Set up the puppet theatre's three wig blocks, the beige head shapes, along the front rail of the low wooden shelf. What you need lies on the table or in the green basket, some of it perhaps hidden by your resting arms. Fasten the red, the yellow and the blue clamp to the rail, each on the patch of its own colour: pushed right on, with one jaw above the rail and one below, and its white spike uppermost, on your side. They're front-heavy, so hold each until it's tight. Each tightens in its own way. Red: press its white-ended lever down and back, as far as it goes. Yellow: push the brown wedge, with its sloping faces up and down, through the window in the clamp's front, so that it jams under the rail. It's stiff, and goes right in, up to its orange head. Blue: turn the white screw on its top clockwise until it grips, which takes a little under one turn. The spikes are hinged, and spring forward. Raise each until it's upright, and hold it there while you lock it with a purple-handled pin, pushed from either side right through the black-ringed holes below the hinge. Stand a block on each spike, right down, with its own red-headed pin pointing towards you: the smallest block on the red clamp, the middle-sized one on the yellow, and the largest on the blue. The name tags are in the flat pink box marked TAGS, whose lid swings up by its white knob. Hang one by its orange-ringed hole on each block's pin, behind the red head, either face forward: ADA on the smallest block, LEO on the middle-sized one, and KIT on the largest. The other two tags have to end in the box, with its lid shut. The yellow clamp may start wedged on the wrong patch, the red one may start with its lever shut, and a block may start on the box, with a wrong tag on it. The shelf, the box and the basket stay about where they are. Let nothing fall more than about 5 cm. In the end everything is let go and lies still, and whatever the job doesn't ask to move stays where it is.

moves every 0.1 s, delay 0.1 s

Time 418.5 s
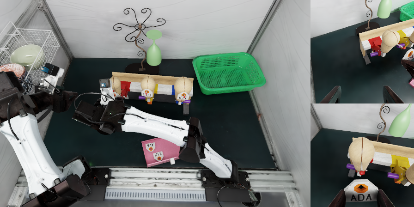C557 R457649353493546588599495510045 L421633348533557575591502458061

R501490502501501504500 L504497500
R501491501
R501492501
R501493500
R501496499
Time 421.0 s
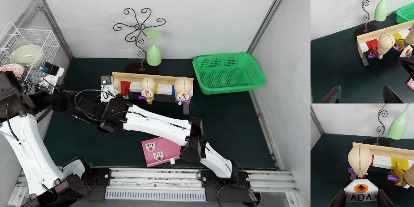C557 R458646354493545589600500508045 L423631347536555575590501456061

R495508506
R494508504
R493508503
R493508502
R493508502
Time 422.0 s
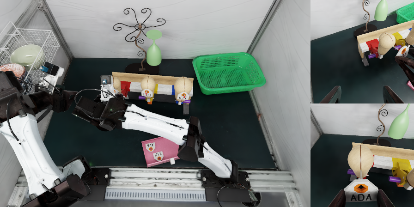C557 R457647356494545589600500507045 L423631347535555575590502457061

hold
hold
R500501501
R500502502
R500503504
R500505504500501499500
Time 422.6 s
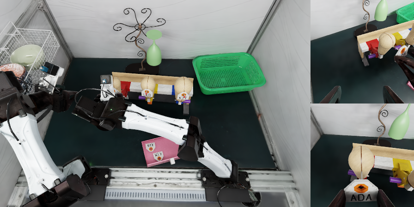C557 R457647356493544589600500507045 L423631347535555575590502457061

R501506504
R500507504
R500506505499501499500
R499507507499502499500
R500507506
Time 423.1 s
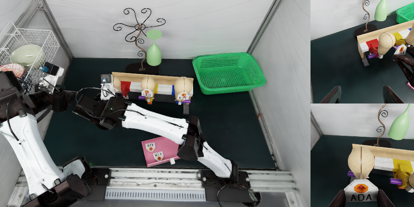C557 R457648358494544590600500507045 L423632347535555575590502457061

R502506504
R504503501
R503501499
R502501499
R502501498
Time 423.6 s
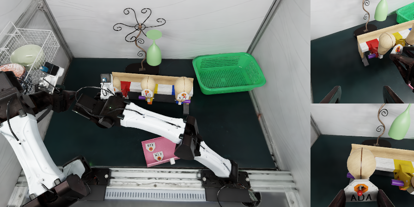C557 R456649359495544590600499506045 L423632347535556575590502457061

R502501498
R501500499
hold
hold
hold
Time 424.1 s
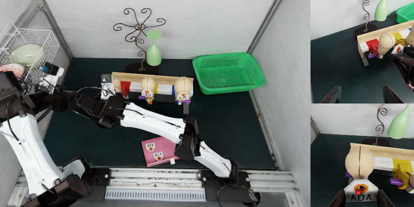C557 R457650359496545589600498505045 L423632347535556575590502457061

hold
R497502503
R495504506
R495504505500500501518
R496505505500500500518
R497505503500500500512
R497503502
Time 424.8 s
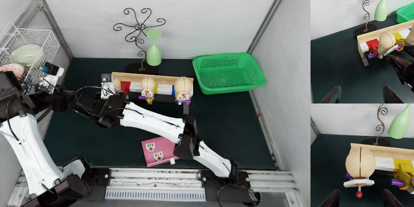C557 R456650360496545589600499505062 L423632347535556575590502457061

R497503502
R497503502
R497503502
R498503502
R501498487499499499500
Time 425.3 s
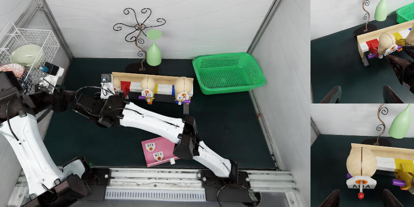C557 R456651360496545589600500505062 L423632347535556575590502457061

R503492473497497500500
R515488451490493500500
R526486431484490501500
R544482421480488502500
R556476421478490505500
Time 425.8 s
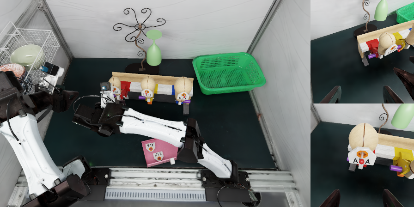C557 R458654347492554584599496512062 L423632347535556575590502457061

R566484429478492504495
R568497435477494502495
R572513440478495498492
R573520443478496496492
R576525448479497495492
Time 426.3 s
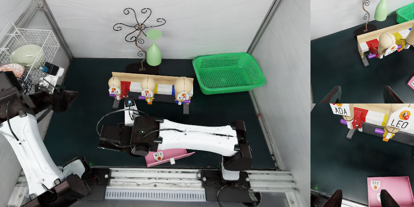C557 R481651320482573565597503524054 L423632347535556575590502457061

R579526452479498495492
R581530457480499495492
R581533461481500494492
R579539465482501493492
R577545469483501492492
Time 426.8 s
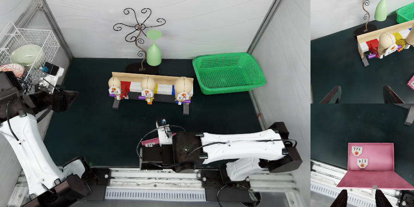C557 R509663303484588545596503527040 L423632347535556575590502457061

R557553480488502494492
R537559490492502496492
R515552499495502499492
R502542504497501501492
R492517516498501504492
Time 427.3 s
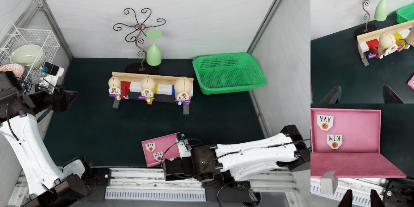C557 R527684297493594534597498526026 L423632347535556575590502457061

R490501526498499503492
R489495536498498501492
R489494540498496499492
R487498541499494499493
R486503541499493499495
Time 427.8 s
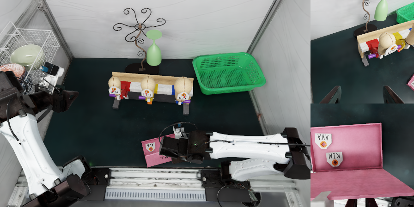C557 R524687311493595531598501520012 L423632347535556575590502457061

R486510539499492499495
R485515538499493500495
R485521534499493501500
R484525532499494502500
R485531527499494502500
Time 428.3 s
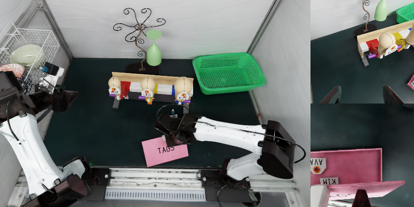C557 R521694327496596528598498521000 L423632347535556575590502457061

R487536523499495502500
R490533515499496502500
R494529508499496502500
R496522503500497503500
R498519501500498502500
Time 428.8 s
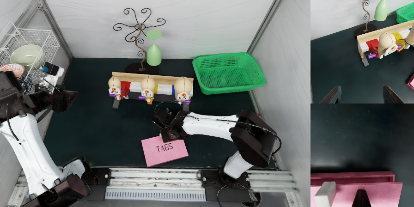C557 R517707335495596526597498524000 L423632347535556575590502457061

R499513499
R501508498
R503504497
R503503496
R505504495
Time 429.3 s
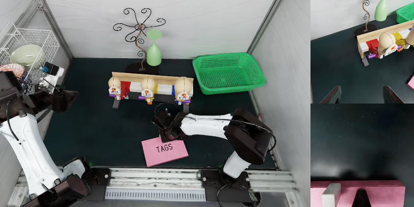C557 R515710337493596527597500525000 L423632347535556575590502457061

R506504494
R506503494
R506503494
R506492494
R506480495
R515469487494501500500
R522458482491502501500
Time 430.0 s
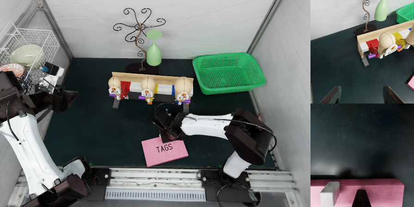C557 R517709336494596526597499525000 L423632347535556575590502457061

R531458473487504503540
R537464465484505502540
R541473460481506503540
R543479459480507503522
R541482466483509507514
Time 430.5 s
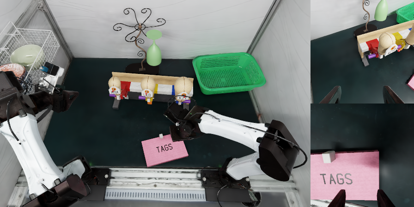C557 R527695328488598514598509518052 L423632347535556575590502457061

R537480474487510510500
R527479493495510512500
R519478508502509513500
R514478525510508512500
R512476536516508511500
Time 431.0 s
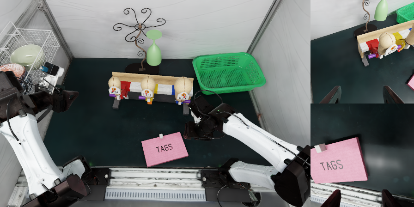C557 R540687327477597511597523499060 L423632347535556575590502457061

R514471547521507510500 L501508503498500501500
R515467553525507508500 L503516506497500503500
R520460557529508506500 L505528511495499506500
R523453560532508504500 L504534514495497509500
R522452553530507502500 L501529515497495510500
